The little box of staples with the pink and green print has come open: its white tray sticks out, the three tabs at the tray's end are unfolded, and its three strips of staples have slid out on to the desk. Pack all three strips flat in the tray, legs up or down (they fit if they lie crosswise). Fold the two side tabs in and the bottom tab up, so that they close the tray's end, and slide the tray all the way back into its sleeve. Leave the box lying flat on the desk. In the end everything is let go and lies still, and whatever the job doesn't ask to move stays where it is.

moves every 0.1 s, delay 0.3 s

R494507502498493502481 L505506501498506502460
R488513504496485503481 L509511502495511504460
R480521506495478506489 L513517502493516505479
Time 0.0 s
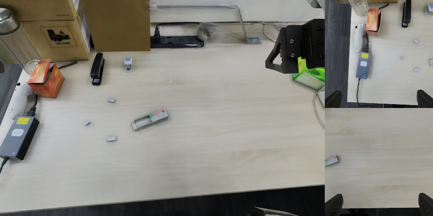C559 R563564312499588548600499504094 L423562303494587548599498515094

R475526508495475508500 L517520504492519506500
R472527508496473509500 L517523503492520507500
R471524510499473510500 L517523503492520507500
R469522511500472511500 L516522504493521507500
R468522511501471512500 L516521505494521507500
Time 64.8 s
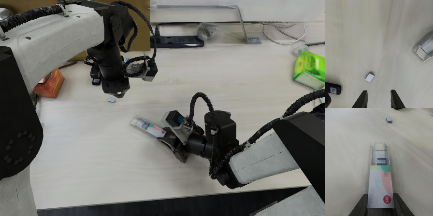C559 R504635306424546545552501586031 L475619336504600506521505402029

L482519509500529504500
L488517507501523503500
L492517505501518502500
L493518502500514501500
L492518501500511501500
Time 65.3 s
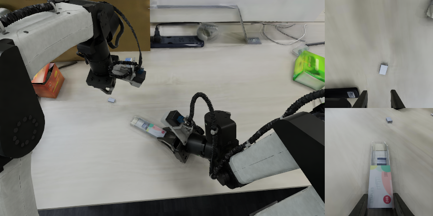C559 R504635306424546545552501586031 L469623339503600504486505401029

L493517501500509501500
L496514502500505501500
L499513503
L500512503501501500500
L500512502
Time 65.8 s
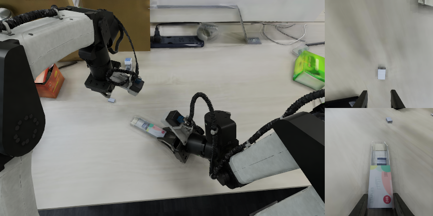C559 R504635306424546545552501586031 L468627338503600503475503403029

L499512502
L498510502
L498509502
L498508502
L498507501
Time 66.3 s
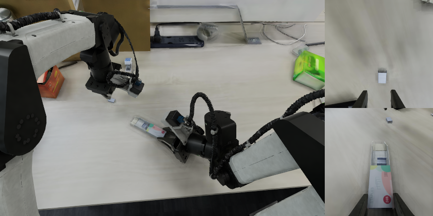C559 R504635306424546545552501586031 L469629339503600503475504403029

L498507501
L498507501
L498507501
L498507501
L499507501
L499506501
L499504501
L499503501
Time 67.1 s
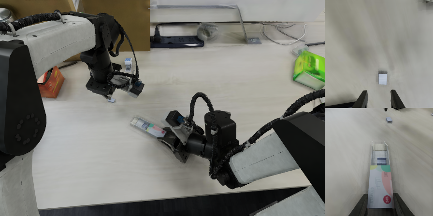C559 R504635306424546545552501586031 L469629339503600504475504403029

L500502500
L500502500
L499502500
L499502500
L499502500
L499502500
L499502500
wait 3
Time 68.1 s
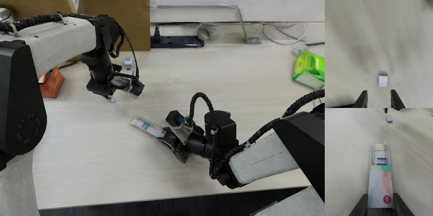C559 R504635306424546545552501586031 L469630339503600504474504403029

hold
L500505499499499500500
L501509498498499500500
L501512498497499500500
L501510498
L501508498498499500500
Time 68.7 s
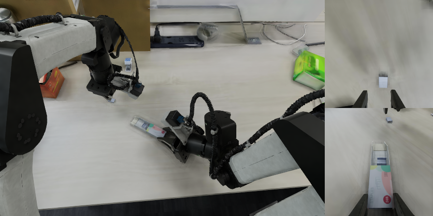C559 R504635306424546545552501586031 L469631339503600503474504404029

L501507498498499500500
L501506499
L501506499
L501505499498499500500
L501503499
